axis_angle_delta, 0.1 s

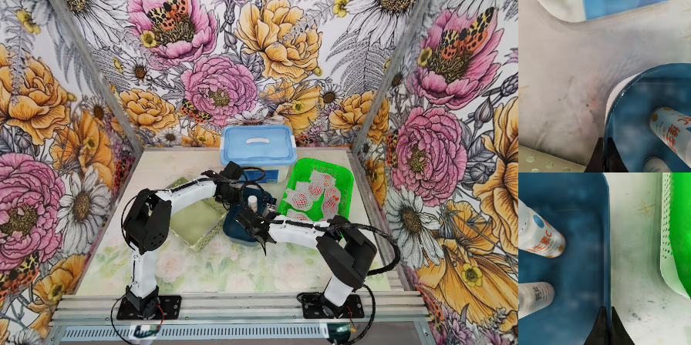R 275 -90 54, 57 -10 -82, -27 -96 -7, 3. L 388 44 57, 32 -15 -94, -24 -97 8, 3. Camera -142 -55 879, 64 -1 -77, -1 -100 1

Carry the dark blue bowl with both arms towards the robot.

right position: 0.1 -0.2 0.6; rotation: -0.83 0.02 0.56 1.8; gripper: 0.0
left position: 0.2 0.2 0.6; rotation: 0.91 -0.30 -0.30 1.6; gripper: 0.0
